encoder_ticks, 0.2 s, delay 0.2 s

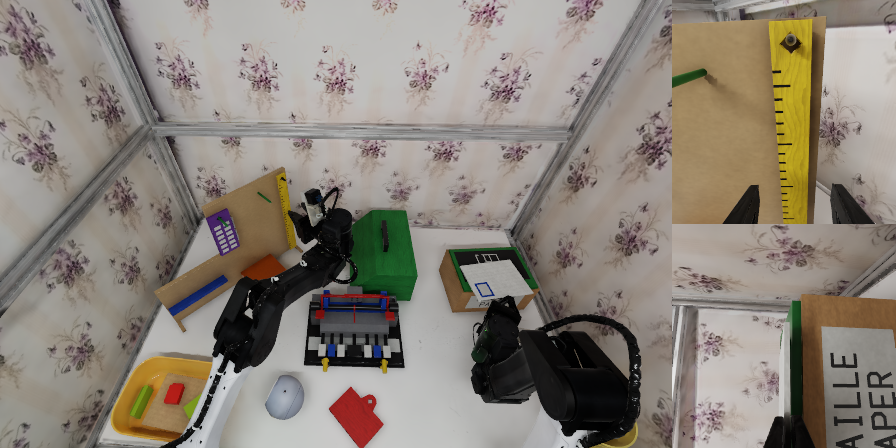R joints 0 108 23 79 35 88, 394 -398 122, 82 -56 -8, -11 -2 -99, 3. L joints -29 140 112 29 -75 2, 590 156 233, 70 71 0, 71 -70 -1, 44. Camera -55 17 851, 69 4 -72, 5 -100 -1
2048,3274,2308,2951,2449,3051,3,1713,3641,3320,2381,1192,2065,44

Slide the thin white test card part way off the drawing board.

2044,3304,2280,3040,2450,3058,0,1713,3641,3320,2381,1192,2065,44
